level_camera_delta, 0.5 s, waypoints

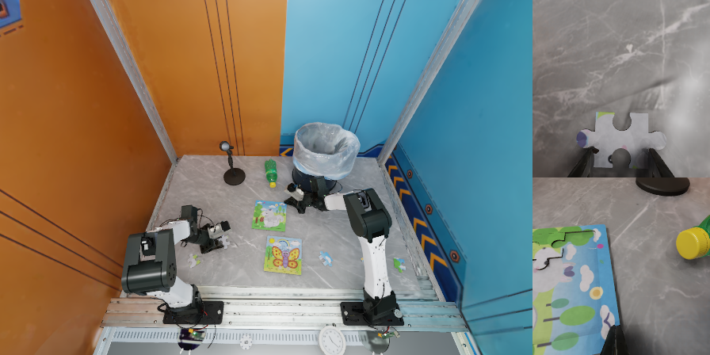R 92 880 573, -83 51 24, 28 -1 96, 0. L -201 883 381, 50 84 20, 36 0 -93, 40. Camera 897, 0 77 64, 100 1 0

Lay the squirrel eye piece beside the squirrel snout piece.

R504513496496502497500 L514457509507504501496
